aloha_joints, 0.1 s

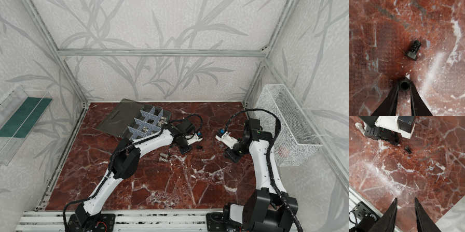R joints -14 75 65 -68 -19 -55, 258 -311 154, 27 27 -93, 69 -72 -1, 31. L joints -49 142 120 -45 7 18, 363 -140 14, 16 -38 -91, -93 -38 0, 20. Camera -118 -62 888, 64 0 -77, 0 -100 0
[-0.854, 2.480, 2.102, -0.781, 0.123, 0.317, 0.22, -0.237, 1.310, 1.130, -1.181, -0.327, -0.967, 0.34]

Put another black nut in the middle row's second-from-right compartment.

[-0.856, 2.475, 2.087, -0.777, 0.129, 0.319, 0.00, -0.237, 1.310, 1.130, -1.181, -0.327, -0.967, 0.33]
